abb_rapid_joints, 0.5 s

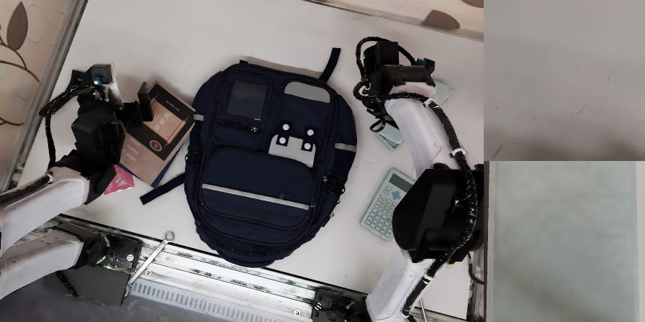R joints 12 135 105 -59 44 37, 465 -320 48, 17 -66 -73, -48 -70 53, 59. L joints -6 82 20 34 -21 -6, 358 325 96, 86 26 -44, 26 -96 -6, 93. Camera 154 1 749, 16 4 -99, 24 -97 0
T_ROB_R: MoveAbsJ [11.9,134.6,104.7,-59.1,43.7,37.2], vmax, fine, tool0;
T_ROB_R: g_MoveTo 58.7;
T_ROB_L: MoveAbsJ [-6.2,81.5,19.5,34.2,-20.6,-6.4], vmax, fine, tool0;
T_ROB_L: g_MoveTo 93.2;

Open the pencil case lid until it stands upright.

T_ROB_R: MoveAbsJ [12.4,135.6,105.0,-62.5,45.8,37.1], vmax, fine, tool0;
T_ROB_R: g_MoveTo 55.5;
